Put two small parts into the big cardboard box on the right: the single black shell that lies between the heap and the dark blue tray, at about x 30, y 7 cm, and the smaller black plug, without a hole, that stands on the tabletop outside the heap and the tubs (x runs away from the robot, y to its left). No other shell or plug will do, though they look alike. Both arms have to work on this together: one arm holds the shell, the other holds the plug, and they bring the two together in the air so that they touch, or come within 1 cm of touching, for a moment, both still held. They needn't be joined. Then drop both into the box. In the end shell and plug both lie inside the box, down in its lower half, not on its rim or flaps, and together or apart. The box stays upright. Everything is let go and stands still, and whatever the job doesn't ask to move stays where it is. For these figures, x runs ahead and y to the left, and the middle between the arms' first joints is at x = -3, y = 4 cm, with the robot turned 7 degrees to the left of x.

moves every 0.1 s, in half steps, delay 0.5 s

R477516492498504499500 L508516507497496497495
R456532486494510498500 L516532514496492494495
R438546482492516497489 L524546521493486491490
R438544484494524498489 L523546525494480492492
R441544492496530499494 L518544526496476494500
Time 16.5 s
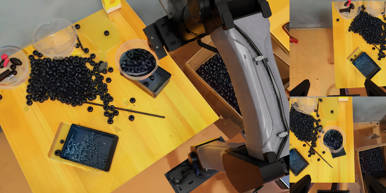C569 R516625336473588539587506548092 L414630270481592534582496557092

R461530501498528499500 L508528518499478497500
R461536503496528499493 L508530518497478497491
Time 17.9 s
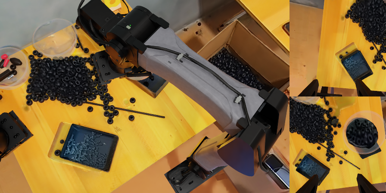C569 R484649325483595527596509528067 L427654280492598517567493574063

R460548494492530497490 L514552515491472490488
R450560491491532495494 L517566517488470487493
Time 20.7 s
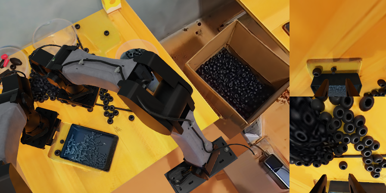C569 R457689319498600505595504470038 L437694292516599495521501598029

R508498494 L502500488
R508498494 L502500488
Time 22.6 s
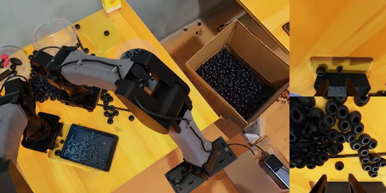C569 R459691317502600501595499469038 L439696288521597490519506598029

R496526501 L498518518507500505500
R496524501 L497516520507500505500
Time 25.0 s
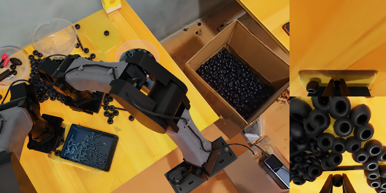C569 R459699317501600502595500469017 L439702290520598494518503598011

hold
hold
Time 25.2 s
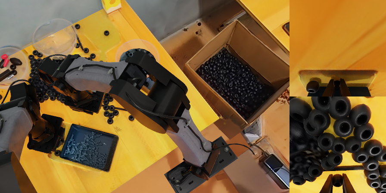C569 R459699317501600502595500469017 L439702290520598494518503598012

hold
hold
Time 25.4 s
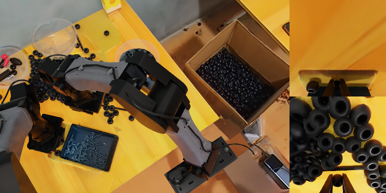C569 R459699317501600502595500469017 L439702290520598494518503598012

hold
L498500506
L497500508
L497500508
L497500508
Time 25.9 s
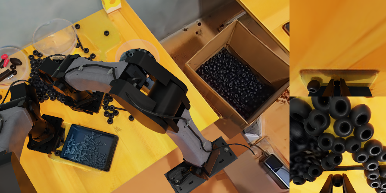C569 R459699317501600502595500469017 L440702289520598492518504598012

R502484501 L497478508506502502500
R502470501 L497454508508506503500
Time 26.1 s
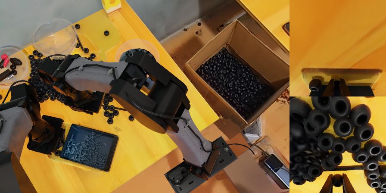C569 R459699317501600502595500469017 L440702288521598492518504598012

R502458501499494508500 L499438508518518504500
R501448503498488516500 L498424512528530506500
R504440501498484525500 L500418513537540509500
R506438500496480528500 L503426510538546507500
R505444504495480532500 L508440503536550506500
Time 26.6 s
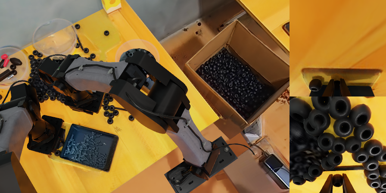C569 R460699316501600502595500469017 L440702288521597492518505598012

R497448508496478535500 L508448507536550506500
R495450507496476535500 L509452512540552506500
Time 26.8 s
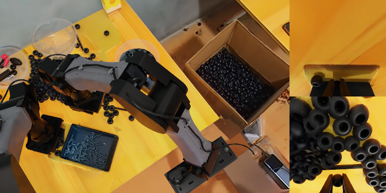C569 R459697316500600501596501471017 L440698289519598495522501598012

R494448506497476537500 L506450519544552507500
R494448506497476539500 L506450525546552508500
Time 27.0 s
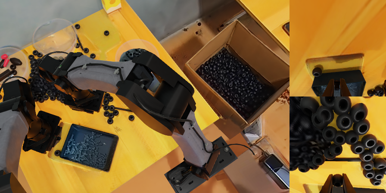C569 R460694316496600501596504474017 L439693290517599501529494596012

R494448506497474539500 L502450530548550509500
R494448506499474540500 L501452532550550509500
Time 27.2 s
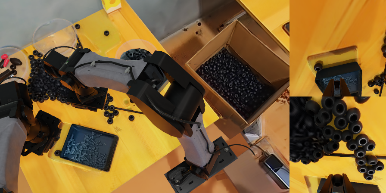C569 R462690316490599498597510478017 L440688289516599506541488590012

R494448506499474540500 L504454531552550510500
R494450504499474540500 L507454534552550508500
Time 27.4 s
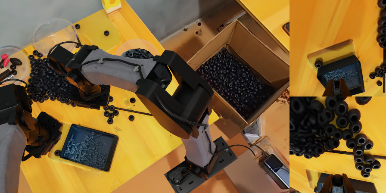C569 R463688317484599496597515482017 L441686288517598510552482584012

R494448504500474540500 L506452536554550509500
R495450502500474540500 L507454541554552509500
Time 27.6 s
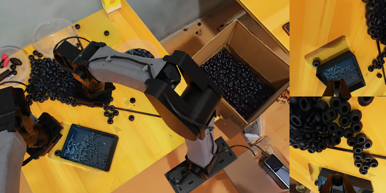C569 R464686317479598494597519485017 L442684288517597515559478578012

R495450502500474542500 L509454539555552511500
R494450504500474542500 L511454540555552511500
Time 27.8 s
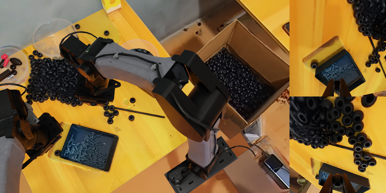C569 R466683317472596490596527491017 L442682289519596522569471567012

R495450502500474542500 L513454541557552512500
R496450501500474542500 L513452541558550510500
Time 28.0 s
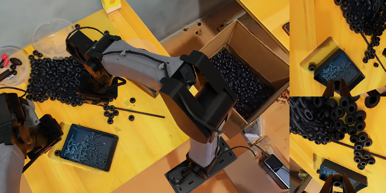C569 R466682318468594488595531494017 L443681290521594526574467559012

R497450497500474542500 L515454541560550511500
R498452495500474542500 L517452542560550511500
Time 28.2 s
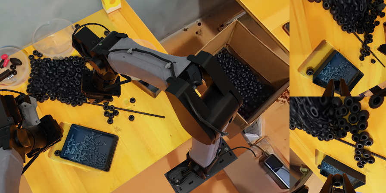C569 R467680318463591485593538498017 L443680291524592532579463548012

R500452494500474542500 L519452543562552511500
R501454492498472542500 L519452543562552511500
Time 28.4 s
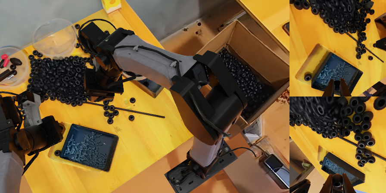C569 R468678319456588481589546502017 L445678293528588537585459532012

R502454488498474542500 L519456541562552511500
R503456486496474541500 L522462540560552511500
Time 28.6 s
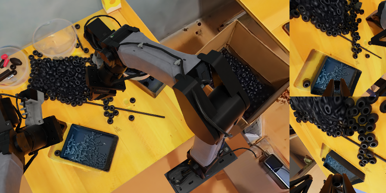C569 R468676320450584478585552506017 L446678294532585542588457520012

R501460485496474541500 L524470538558550510500
R500462487495474538500 L524476538554550509500
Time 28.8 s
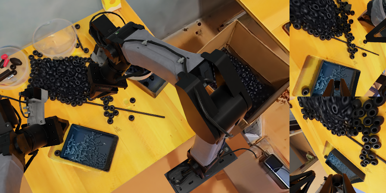C569 R468674320445580475581559510017 L447677297536581546590457506012

R500466487493474538500 L527476537554550509500
R497470490491474537500 L531474539557552508500
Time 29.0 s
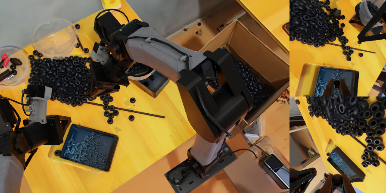C569 R469673321441575471575564513017 L449675299540577550590458491012

R496472492492476540500 L533468539559552508500
R494472494494480536500 L534464542561552509500
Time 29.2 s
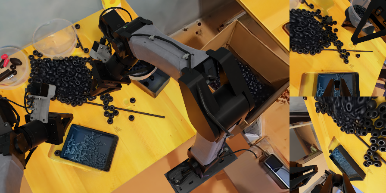C569 R469671321437571468569570517017 L450674301545572552589461477012

R494472494496484530500 L534458542559550508500
R491472497496490524500 L528456540555542507500
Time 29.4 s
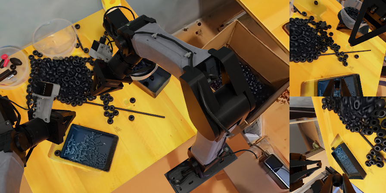C569 R470670320434566463564574520017 L452674303550569553586464465012

R492474499495494520500 L523456536549534507500
R492478499495498515500 L521460531543528505500
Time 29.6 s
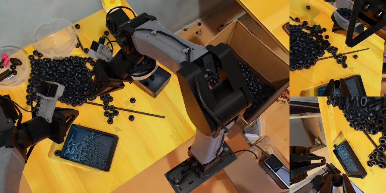C569 R470670320433561458558579522017 L454675305555565552583467454012

R494482500495500513500 L519464530539524503500
R493482502496500511500 L517466529535522502500
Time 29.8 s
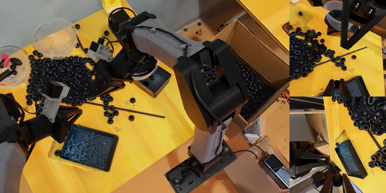C569 R470669319432557455553582524017 L456676307560561551577472443012

R491484501496500511500 L517466529535522502500
R491484501496500511500 L517466529533520501500
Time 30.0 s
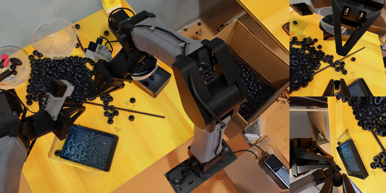C569 R470669319431556454550583526017 L457675308563559551574475437012

R493486502497500509500 L512466526531516503500
R493488502497500508500 L508468520527512501500
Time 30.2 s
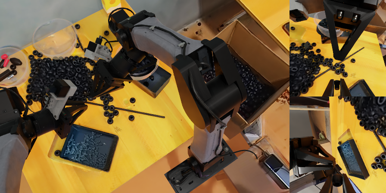C569 R469668319431555453549583526017 L459674310565557550570480431012

R495488502497500508500 L502470518525510501500
R495490502498500506500 L502470518523508500500
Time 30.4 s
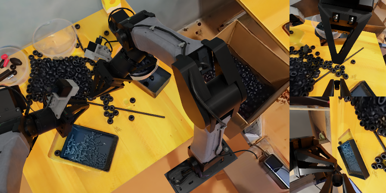C569 R469668319430554453548584525017 L460674311567555550568482429012

R497494501 L502470518522508499500
L502470518522508499500
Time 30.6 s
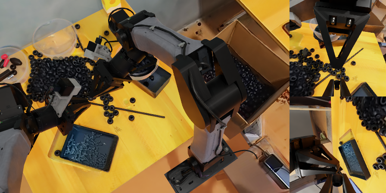C569 R469668318430554453548584525017 L461674312568554549566484426012

L501474515519508500500
L500484511513504500500
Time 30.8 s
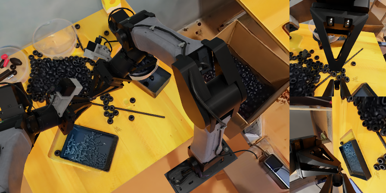C569 R469667318429552453546585525017 L461674312568554549565485426012

L501494504506502500500
hold
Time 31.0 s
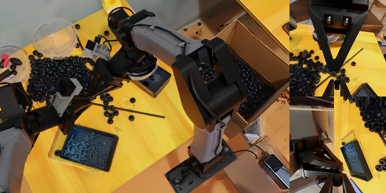C569 R468666319428551452545586525017 L462673312569553549565486425012

hold
L499504497
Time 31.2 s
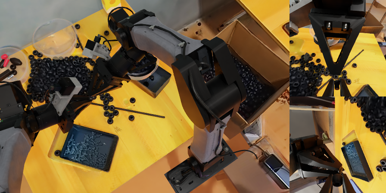C569 R468666318428551452545586524017 L462671314570551551563490423012

hold
L499504497
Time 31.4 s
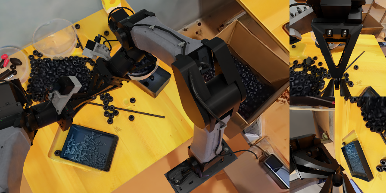C569 R468666319428551452545586524017 L462670315570549552562493422012

hold
L499504497
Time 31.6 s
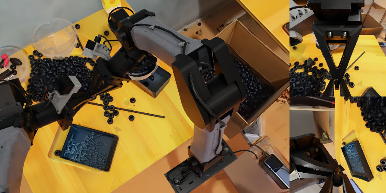C569 R468666319428551452545586524017 L462670315570549552562493422012

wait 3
R523500508
R546500514 L501504498496498501500
R571500521501502498500 L513504505496496501500
R584500521501504496500 L526504511495494502500
R590502515500502494500 L538504518494494504500
R569504503501498492500 L529502515496492505500
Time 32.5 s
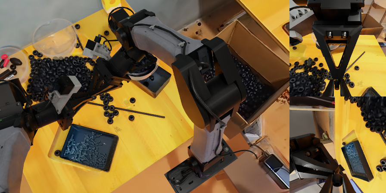C569 R469666319428551452545586524017 L462670315570549552562494422012

R570506500502500488500 L538498524498490506500
R574508501501504485500 L550498533498486506500
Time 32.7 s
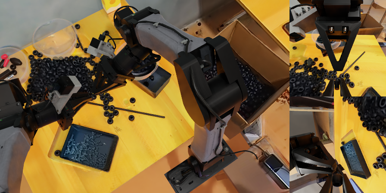C569 R474666322427550454545586523017 L462670315570549552562493422012

R590508509502510484500 L568494541500486506500
R574506501502508484500 L550490537502486505500
